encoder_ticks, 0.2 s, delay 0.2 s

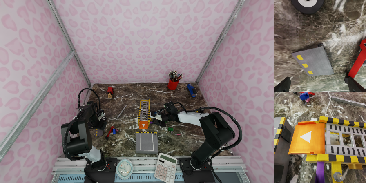R joints 25 96 46 -11 -42 -49, 266 -53 59, 4 76 -65, 100 -7 -2, 12. L joints 14 89 54 -60 0 25, 225 357 52, -8 -2 -100, -18 -98 4, 88. Camera -122 59 876, 65 1 -76, -1 -100 -2
2330,3139,2567,1923,1573,1486,12,2210,3064,2665,1371,2052,2330,88

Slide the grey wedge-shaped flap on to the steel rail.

2330,3139,2567,1923,1573,1486,10,2173,3066,2665,1371,2003,2047,89
